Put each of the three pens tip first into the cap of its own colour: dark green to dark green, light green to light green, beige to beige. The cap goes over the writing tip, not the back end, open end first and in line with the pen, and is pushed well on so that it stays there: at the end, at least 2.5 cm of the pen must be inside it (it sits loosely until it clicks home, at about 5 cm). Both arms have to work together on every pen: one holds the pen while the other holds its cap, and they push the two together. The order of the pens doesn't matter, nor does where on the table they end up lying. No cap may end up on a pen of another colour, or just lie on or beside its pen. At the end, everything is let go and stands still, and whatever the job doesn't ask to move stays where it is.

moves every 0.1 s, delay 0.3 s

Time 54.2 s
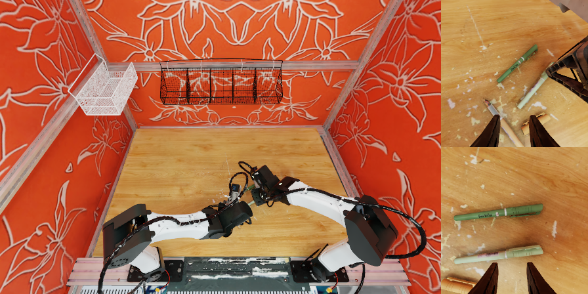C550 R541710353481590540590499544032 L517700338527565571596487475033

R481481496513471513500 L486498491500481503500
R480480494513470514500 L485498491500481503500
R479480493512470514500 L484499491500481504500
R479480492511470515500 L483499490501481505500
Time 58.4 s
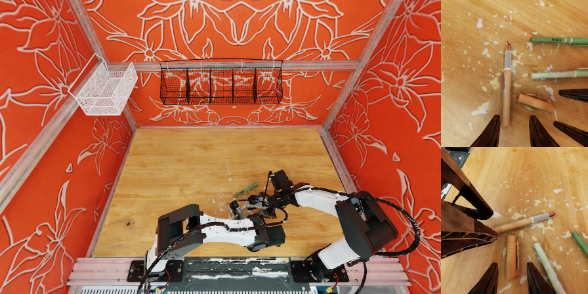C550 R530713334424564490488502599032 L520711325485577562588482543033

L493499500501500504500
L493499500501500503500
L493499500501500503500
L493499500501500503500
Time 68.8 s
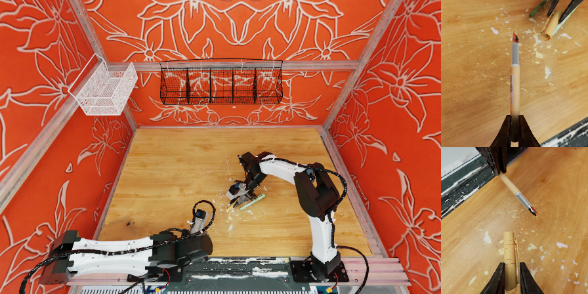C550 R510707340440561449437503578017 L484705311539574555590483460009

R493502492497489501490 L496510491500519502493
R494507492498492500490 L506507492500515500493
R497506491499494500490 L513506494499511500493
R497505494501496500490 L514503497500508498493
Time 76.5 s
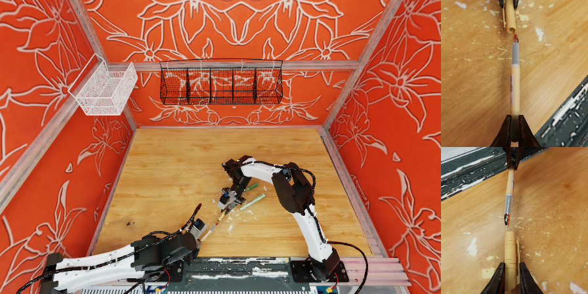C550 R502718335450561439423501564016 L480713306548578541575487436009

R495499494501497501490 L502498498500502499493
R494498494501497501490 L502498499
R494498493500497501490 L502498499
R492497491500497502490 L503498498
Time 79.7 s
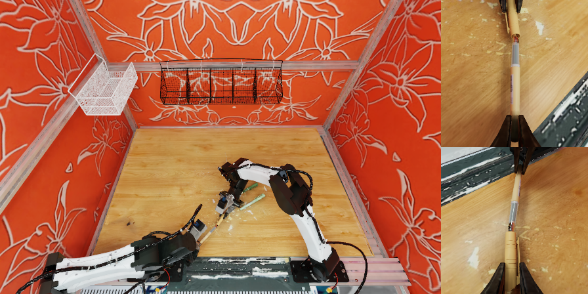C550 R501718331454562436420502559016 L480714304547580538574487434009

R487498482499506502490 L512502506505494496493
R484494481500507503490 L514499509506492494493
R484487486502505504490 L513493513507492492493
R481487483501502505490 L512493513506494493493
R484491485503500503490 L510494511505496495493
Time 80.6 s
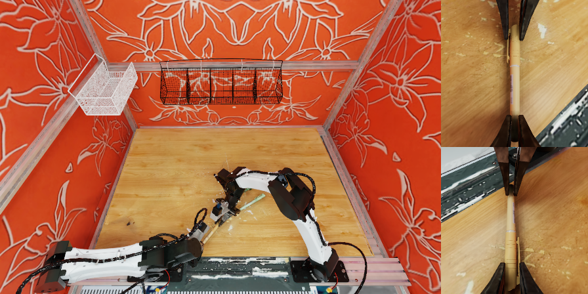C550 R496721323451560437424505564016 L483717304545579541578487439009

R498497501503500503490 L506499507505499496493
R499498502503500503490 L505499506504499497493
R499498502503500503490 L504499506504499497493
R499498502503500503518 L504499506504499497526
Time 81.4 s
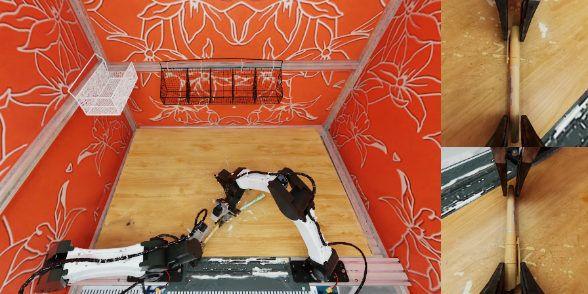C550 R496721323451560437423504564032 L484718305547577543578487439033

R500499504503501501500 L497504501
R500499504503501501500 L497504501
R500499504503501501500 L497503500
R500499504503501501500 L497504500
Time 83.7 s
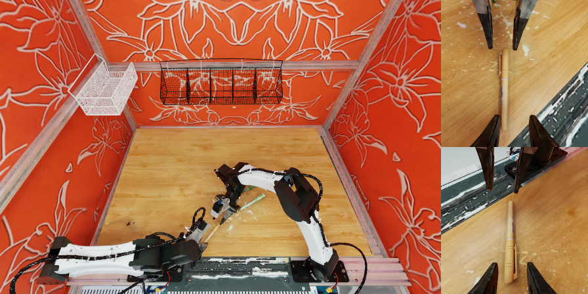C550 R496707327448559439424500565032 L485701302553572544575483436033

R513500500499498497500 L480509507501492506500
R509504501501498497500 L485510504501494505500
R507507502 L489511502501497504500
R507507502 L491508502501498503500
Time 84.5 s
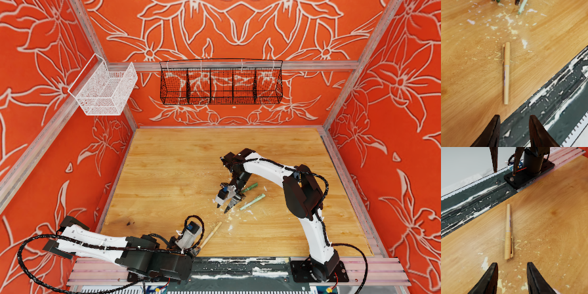C550 R500700331448559438424500565032 L479698298549575544577485439033

R506506502 L494502503502499503500
R506506502 L494503503501499503500
R506506502 L494503502501499503500
R505506501 L494503502501499503500
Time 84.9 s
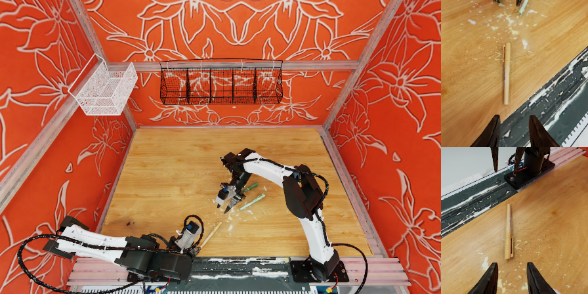C550 R500700331448559438424500565032 L479698298550575544578485439033

R504505501 L494503502501500503500
R503504501 L494503502501500503500
R503503501 L494503502501500503500
R502503501 L494503502501500503500
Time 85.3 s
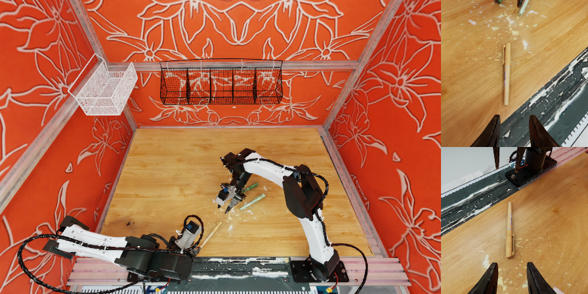C550 R501701331449561439423500564032 L479698298550575545578485439033

R502503501 L494503502501500503500
R502503501 L494503502501500503500
R502503501 L494503501501500503500
R502503501 L494503501501500503500
R502503501 L494503502501500503500
R501503500 L494503502501500503500
R500502499 L494503502501499503500
R500502499 L494503502501500504500
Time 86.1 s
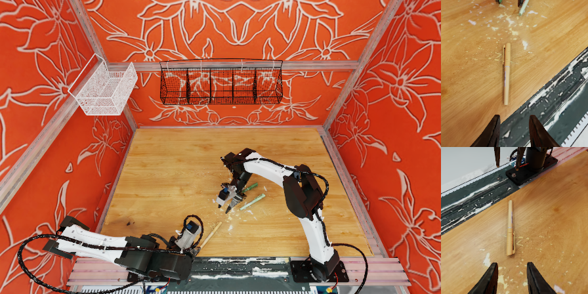C550 R501701332449561439423500564032 L479698298550574544578484439033

L494503502501499504500
L494504502501499504500
L494503501501500504500
L494503502502500504500
L494503502502500504500
L494503502502500504500
L494504502501499504500
L494503503501499504500
L495503502501499503500
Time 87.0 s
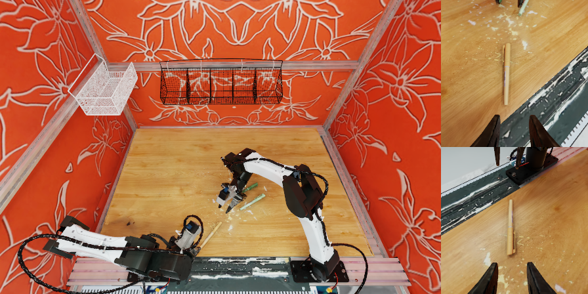C550 R501701332450561439423501564032 L479698298550574544578484439033

L495503502
L495503501
L495503502
L496502502
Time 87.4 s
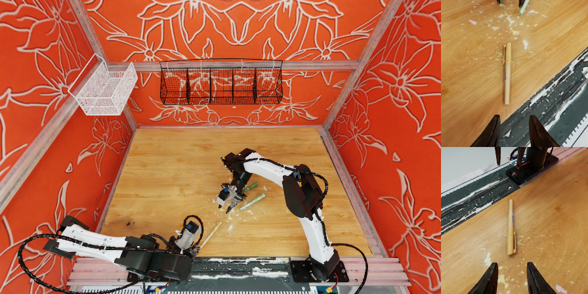C550 R502702332450561439423501564032 L479698298549575545578485439033

L496502502
L496502502
L496502502
L496502502
L496502502
L496502502
L497502501
L498501501
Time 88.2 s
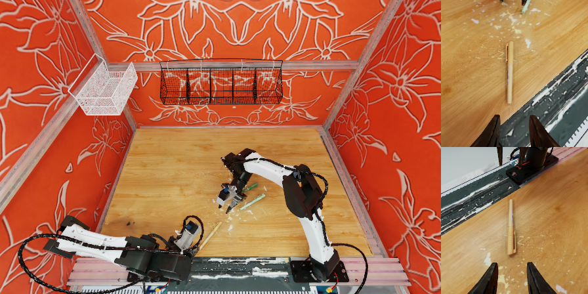C550 R502702332450561439423501564032 L478698298548575545578487439033

done
